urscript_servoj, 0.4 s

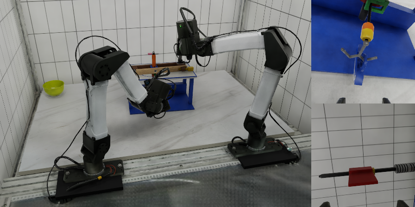R joints 46 82 66 4 60 102, 377 -124 336, 96 -24 -11, -10 5 -99, 64. L joints -58 97 36 26 -35 -45, 286 12 75, 83 -29 -47, -12 -93 35, 33. Camera -759 259 685, 85 -19 -49, -22 -98 0
servoj([0.8083, 1.4328, 1.1592, 0.0686, 1.0452, 1.7723]) # right
rq_move(76) # right
servoj([-1.0208, 1.6856, 0.6300, 0.4532, -0.6119, -0.7773]) # left
rq_move(161) # left

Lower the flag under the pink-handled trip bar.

servoj([0.7852, 1.3487, 1.1079, 0.0212, 0.9615, 1.7610]) # right
rq_move(101) # right
servoj([-1.0568, 1.6068, 0.6273, 0.3544, -0.6326, -0.7883]) # left
